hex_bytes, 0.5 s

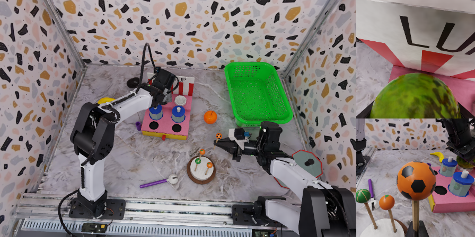R 160 695 322, -96 18 22, 22 -5 97, 4. L -79 732 584, -10 74 66, 99 5 9, 71. Camera 843, 2 85 53, 100 -2 0

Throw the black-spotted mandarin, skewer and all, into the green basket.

92CA7471175A7AA76DFFF7C29B076C8628067824AB
